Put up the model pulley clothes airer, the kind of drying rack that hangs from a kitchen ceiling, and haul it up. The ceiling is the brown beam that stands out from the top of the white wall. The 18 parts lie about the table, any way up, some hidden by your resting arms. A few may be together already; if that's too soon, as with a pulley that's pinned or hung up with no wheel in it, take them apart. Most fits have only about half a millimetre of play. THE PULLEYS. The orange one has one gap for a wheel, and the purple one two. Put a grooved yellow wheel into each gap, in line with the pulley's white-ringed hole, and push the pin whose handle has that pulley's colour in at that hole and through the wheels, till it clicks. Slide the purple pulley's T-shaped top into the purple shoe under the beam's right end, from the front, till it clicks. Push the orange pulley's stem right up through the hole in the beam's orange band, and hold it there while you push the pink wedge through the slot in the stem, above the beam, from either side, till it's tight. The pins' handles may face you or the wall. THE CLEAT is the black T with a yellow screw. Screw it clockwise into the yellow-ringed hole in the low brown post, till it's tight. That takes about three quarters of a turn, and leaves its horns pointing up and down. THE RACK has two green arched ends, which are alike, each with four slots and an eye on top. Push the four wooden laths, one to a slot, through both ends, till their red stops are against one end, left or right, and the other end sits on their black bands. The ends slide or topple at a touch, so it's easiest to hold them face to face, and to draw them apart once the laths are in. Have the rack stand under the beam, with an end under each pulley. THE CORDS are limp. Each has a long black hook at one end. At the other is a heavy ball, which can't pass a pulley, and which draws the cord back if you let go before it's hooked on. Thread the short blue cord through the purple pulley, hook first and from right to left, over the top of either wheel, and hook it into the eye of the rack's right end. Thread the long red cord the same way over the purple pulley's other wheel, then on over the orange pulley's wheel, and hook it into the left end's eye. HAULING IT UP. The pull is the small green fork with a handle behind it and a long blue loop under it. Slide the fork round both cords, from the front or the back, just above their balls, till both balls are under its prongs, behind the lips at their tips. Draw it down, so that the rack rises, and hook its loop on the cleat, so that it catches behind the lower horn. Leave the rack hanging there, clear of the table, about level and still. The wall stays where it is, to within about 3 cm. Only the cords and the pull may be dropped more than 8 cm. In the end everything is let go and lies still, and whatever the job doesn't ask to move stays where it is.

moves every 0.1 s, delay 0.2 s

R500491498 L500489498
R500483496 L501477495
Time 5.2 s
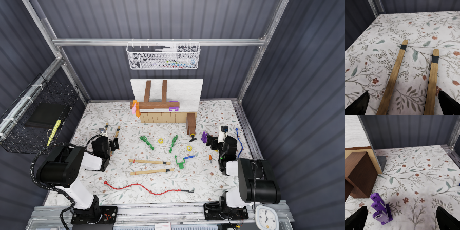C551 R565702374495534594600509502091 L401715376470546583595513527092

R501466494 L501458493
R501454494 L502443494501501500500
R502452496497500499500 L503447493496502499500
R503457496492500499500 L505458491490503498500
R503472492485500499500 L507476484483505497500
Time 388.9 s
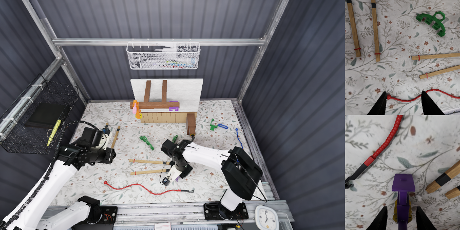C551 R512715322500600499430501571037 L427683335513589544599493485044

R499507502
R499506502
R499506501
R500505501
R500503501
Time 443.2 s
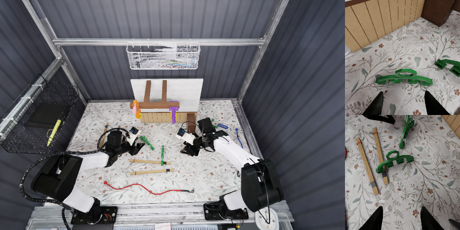C551 R515697349436574519537508593049 L457709368558554561574497433053

R497498499 L504494503503502499500
R497498499 L502496502
R498498500 L501498501
hold
hold
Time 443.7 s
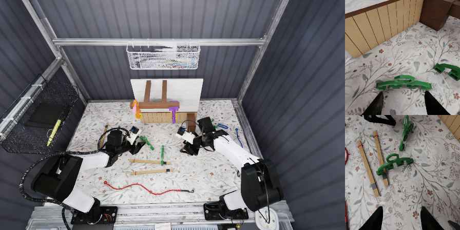C551 R515696349435573519537509592049 L458706369559551563573499432053

hold
hold
hold
L502503502
L505505505
L507506507
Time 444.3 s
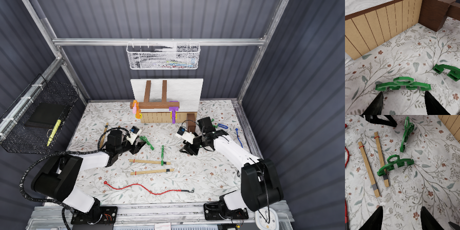C551 R514695349434573519537510593049 L458706369560550562572499431053

L508506508
L507503507
L505502508
L504502508
L504502508
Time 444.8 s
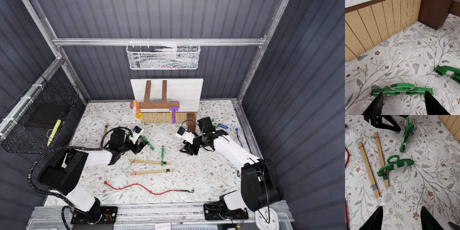C551 R514695349434573519537510593049 L461709371561551561571499430053

L504503507
L503502506
L501501505501497500500
L500500503501497500500
L499500502
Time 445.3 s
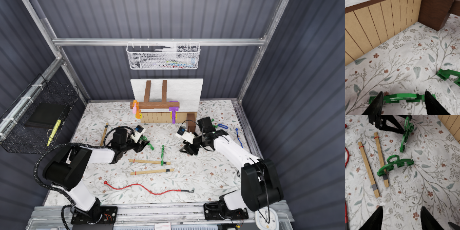C551 R514695349434573519537510593049 L463710374561551561571500429053

L499501502
L499502501
L499502501
hold
hold
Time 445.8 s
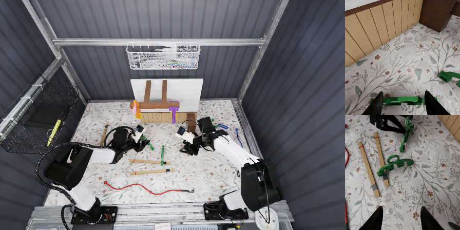C551 R514695349434573519537510593049 L463710374560550562572500430053

hold
hold
hold
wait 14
L500500499500500500460
L500500499500500500460
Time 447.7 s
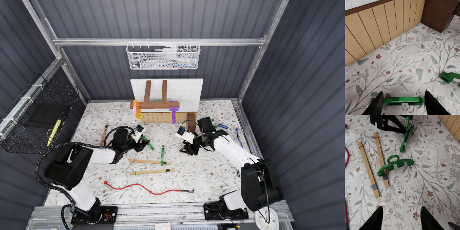C551 R514695349434573519537510593049 L463710375559550563573500431053

L500500499500500500466
L499501499500500500468
L499500499499500500468
L500500499499500500468
L500487499
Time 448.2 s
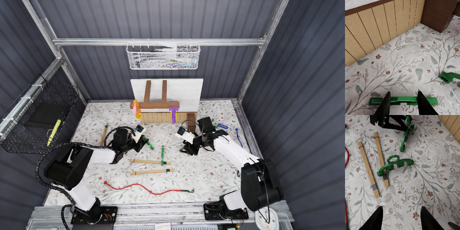C551 R514695349434573519537509593049 L463710375559550563573500431033

L500473499
L507463481499508500490
L515454465501516500490
L521461446503525499490
L523476432502530500490
L522496423499533501490
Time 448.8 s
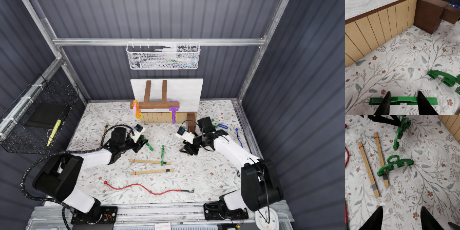C551 R514695349434573519537509593049 L465702368564551558568499427033

L523504420498534502490
L525502423499537501490
L527498425500539500490
L520496462501534499490
L513497496501529499490
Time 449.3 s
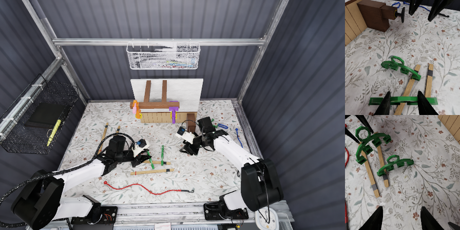C551 R514695349434573519537509593049 L473700341581552529534499406033

L508496535501519498490
L506495555502512497490
L510503543502509496490
L514512527501508496490
L515516508500506497490
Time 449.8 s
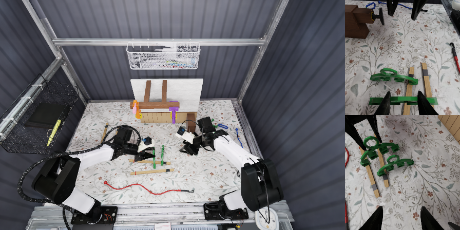C551 R514695349434573519537509593049 L479702350585553508510499400033

L516513503501505496490
L514500502504504495490
L509497502503503497490
L504498501
L502498500
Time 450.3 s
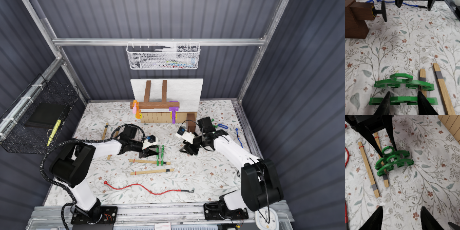C551 R514695349434573519537509593049 L483709352586552504505499400033

L502498500
L502498500
L502498500
L502498500
L502498500
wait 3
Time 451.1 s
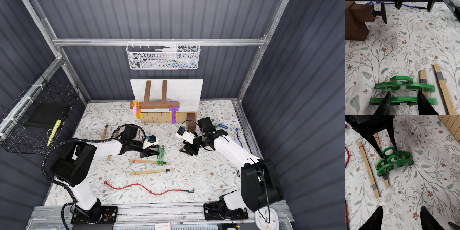C551 R514695349434573519537509593049 L483708353586551504505500400033

hold
L501500499500501499490
L501501499500502499490
L502503500500503499490
L503503500500504499490
L503503500
L503504499
L503504498
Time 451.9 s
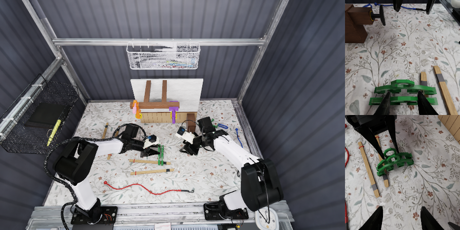C551 R514695349434573519537509593049 L485708353587549501502500400033

L503505498
L502506498
L501508499
L500508499
L500507500
